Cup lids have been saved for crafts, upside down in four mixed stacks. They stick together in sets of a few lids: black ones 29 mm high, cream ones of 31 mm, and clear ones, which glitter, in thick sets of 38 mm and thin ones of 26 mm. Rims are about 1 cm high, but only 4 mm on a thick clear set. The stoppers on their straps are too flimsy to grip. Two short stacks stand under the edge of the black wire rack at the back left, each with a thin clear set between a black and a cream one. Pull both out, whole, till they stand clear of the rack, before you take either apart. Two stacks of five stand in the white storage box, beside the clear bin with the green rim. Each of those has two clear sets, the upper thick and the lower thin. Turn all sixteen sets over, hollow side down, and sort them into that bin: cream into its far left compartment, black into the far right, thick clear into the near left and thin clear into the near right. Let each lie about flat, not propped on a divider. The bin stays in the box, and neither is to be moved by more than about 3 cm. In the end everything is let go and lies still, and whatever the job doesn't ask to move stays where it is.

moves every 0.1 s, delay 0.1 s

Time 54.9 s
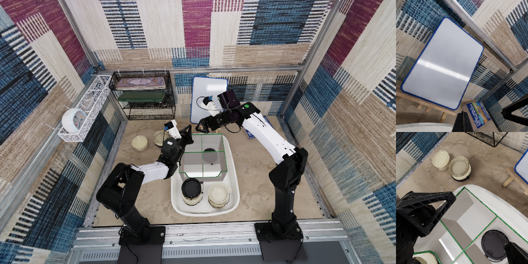C550 R504651386432566532565532569091 L487663397536492593570436468000

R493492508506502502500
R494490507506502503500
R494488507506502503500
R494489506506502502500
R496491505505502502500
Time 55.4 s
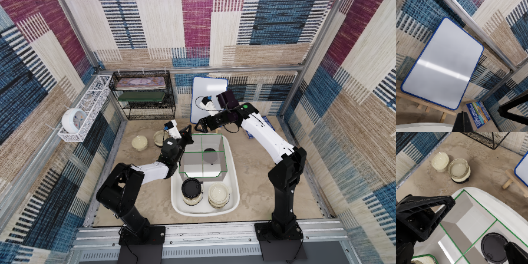C550 R503651388432565534565532569091 L487662397536492593570436468000

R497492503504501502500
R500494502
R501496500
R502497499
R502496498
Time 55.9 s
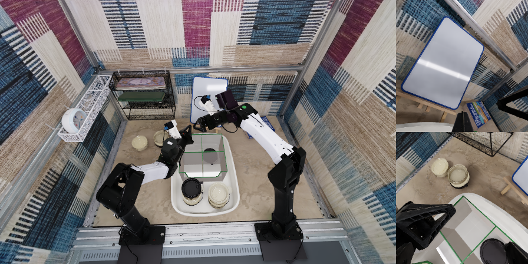C550 R502651389432563537565530570091 L487663397536493593570436468000

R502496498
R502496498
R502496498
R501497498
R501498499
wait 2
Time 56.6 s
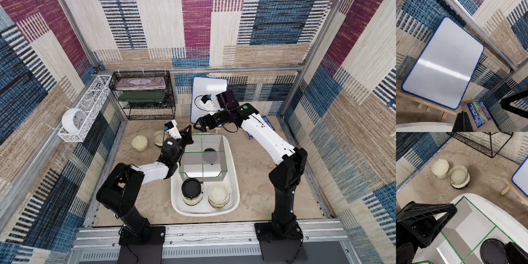C550 R502649388431563537565530570091 L487663397536493593570436468000

hold
R510495496 L496499493
R519489492 L492498485
R531486486 L487498477
R541486484 L483496470
R539490485 L483494472
R539497486498497499500 L486496472497501504526
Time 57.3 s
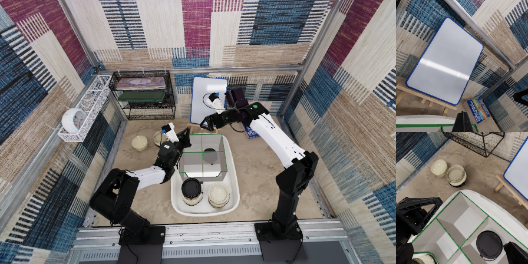C550 R512644386432562539567530568091 L484662391536493593570436468000

R538504486498496499500 L488500471492502509526
R538509486497496499500 L490504471489502512518
R539510486497496499500 L493509468487503515500
R538507486499495500500 L496520467483504518500
R535508486499495500500 L497524469482504518500
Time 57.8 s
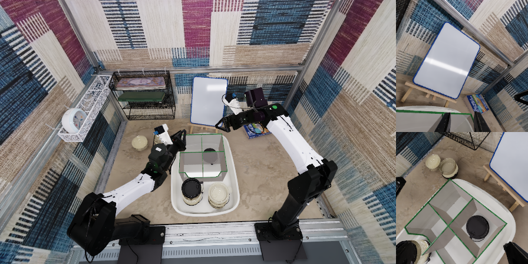C550 R529644383433563540568530567091 L479655381537499593574439470026

R534510486499495500500 L498522464481504520500
R533510487499495500500 L497517459481504521500
R521509489498494501500 L496516454480504523500
R509506491498494501500 L492518453479503524500
R498504492498494501500 L490524453478503526500
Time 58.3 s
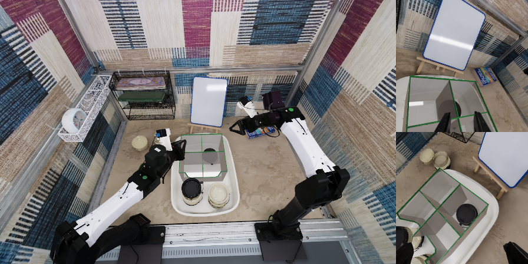C550 R543646381434563541568529567091 L479656366541524588583450475026

R496504493498495501500 L488529453477502527500
R496504494498496501500 L486530453478502527500
R497504495497497501500 L484529453479501527500
R497504496497498501500 L482528454480500526500
R498503497 L482528455480500526500
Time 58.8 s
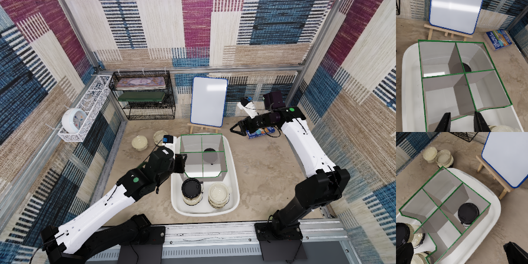C550 R543646380432562538566530569091 L480659348538554575592468477026

R499503499 L481532458480499526500
R500502500 L480534459480498526500
R500503501 L480538465482498524500
R500502502 L480537472485497520500
R500502502 L481533479489497517500
